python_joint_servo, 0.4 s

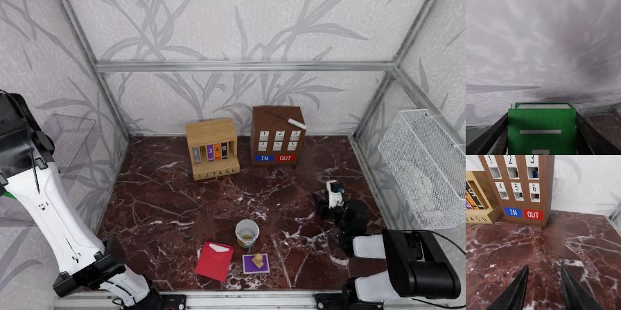R joints -4 84 12 53 -18 -6, 351 -279 88, 92 23 -31, 24 -97 0, 49. L joints 34 94 139 -87 -41 -28, 197 575 467, 10 86 -50, 99 -13 -2, 80. Camera -119 59 889, 64 0 -77, -1 -100 0
right.servo_j([-0.067, 1.472, 0.212, 0.923, -0.305, -0.097])
right.gripper.move(0.049)
left.servo_j([0.600, 1.634, 2.432, -1.518, -0.707, -0.495])
left.gripper.move(0.080)

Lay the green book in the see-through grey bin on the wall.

right.gripper.move(0.050)
left.servo_j([0.623, 1.603, 2.323, -1.480, -0.655, -0.511])
left.gripper.move(0.038)
